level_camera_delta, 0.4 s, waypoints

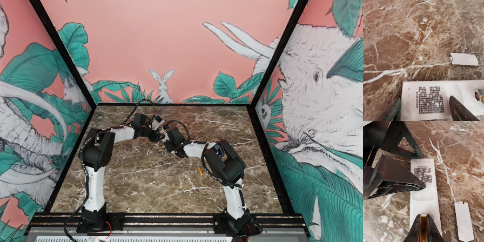R -71 837 531, -37 71 60, 84 -2 55, 9. L -125 853 595, 67 65 35, 57 -16 -80, 65. Camera 880, 0 77 63, 100 0 0

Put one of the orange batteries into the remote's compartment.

R504508494496499496494 L500500500499500500499
